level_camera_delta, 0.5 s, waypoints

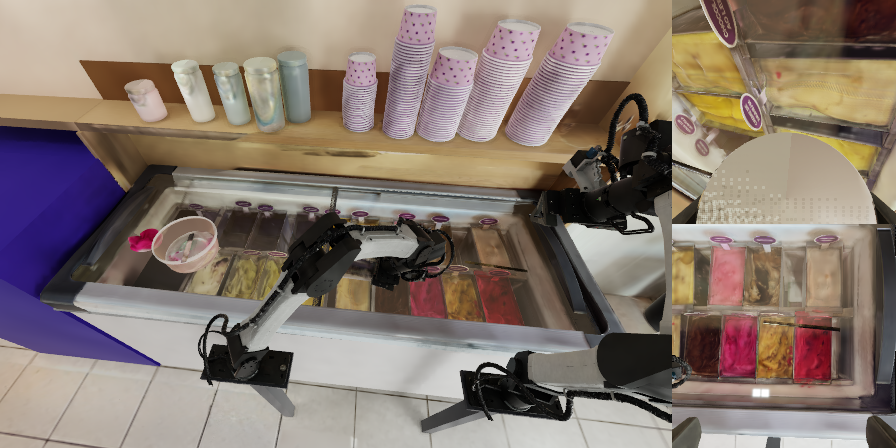R 467 443 392, 2 88 47, 100 2 -8, 94. L 122 725 445, -28 88 39, -25 33 -91, 83. Camera 783, 0 76 65, 100 0 0

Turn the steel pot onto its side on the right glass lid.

L493504506503501507488
